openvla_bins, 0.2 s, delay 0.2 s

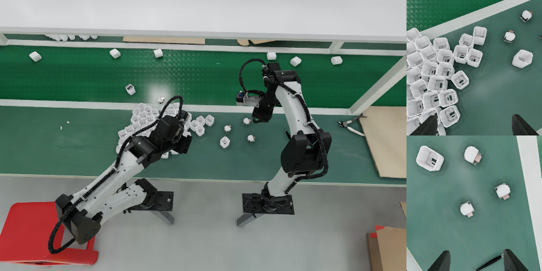R 221 -80 901, -15 38 91, 33 -85 41, 50. L -80 0 851, 34 -19 92, 88 41 -24, 70. Camera 940, 1 -46 -89

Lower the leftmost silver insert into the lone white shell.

102 132 151 130 115 68 136 163 150 139 140 144 148 190
